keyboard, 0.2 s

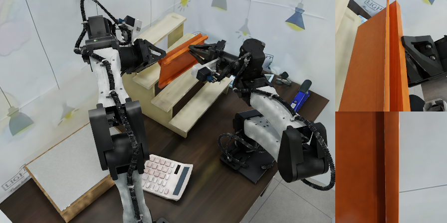R 73 613 745, -89 -9 44, 14 -99 8, 8. L -26 583 679, 81 36 47, 54 -77 -33, 30. Camera 881, 0 77 63, 100 0 0

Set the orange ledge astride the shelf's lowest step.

R> x8 L> d4 f3
